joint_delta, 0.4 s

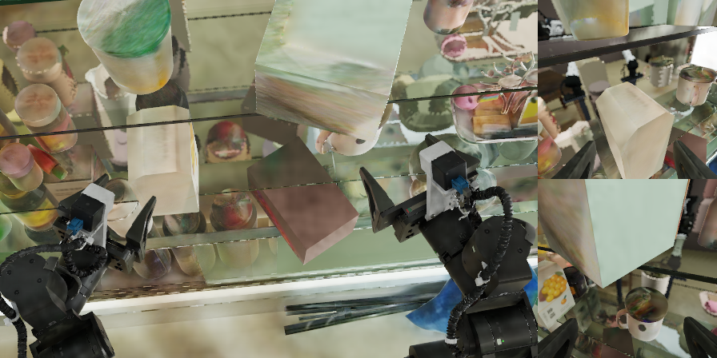R joints 4 36 55 -25 -17 -2, 246 -162 501, 93 37 -8, 37 -93 0, 93. L joints 24 38 45 -16 54 11, 255 192 452, 86 -51 -10, -51 -86 -7, 67. Camera -72 37 1278, 37 -4 -93, -10 -99 0

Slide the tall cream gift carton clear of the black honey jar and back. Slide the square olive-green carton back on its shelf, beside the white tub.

R433579618415350468501 L572570372626690569501
